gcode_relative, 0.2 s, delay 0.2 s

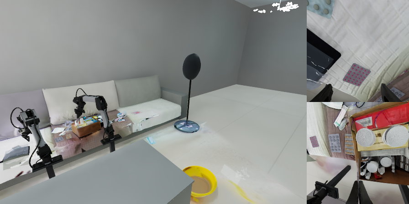R 326 -51 214, 18 34 -92, 0 -94 -35, 4. L 392 372 88, 12 -3 -99, 68 -73 10, 74. Camera -1318 182 898, 74 -58 -33, -62 -79 0

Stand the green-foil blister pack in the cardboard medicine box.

T1 G91 G1 X3.0 Y-17.9 Z-5.2 A-2.3 B0.2 C0.8 S0.0
T2 G91 G1 X9.1 Y26.2 Z-7.8 A2.6 B-1.4 C-3.9 S74.8
